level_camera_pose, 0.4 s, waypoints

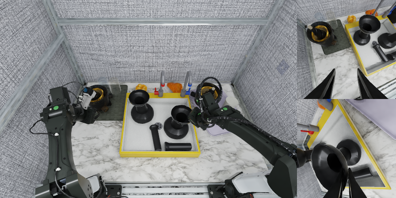R 223 703 444, -24 86 46, 74 46 -49, 10. L -260 608 424, 26 76 59, 93 -5 -35, 50. Camera 862, 0 77 64, 100 0 0
R556676361476586546574546451010 L435652356526576559593495465050

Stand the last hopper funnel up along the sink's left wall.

R557669359479588542575542449000
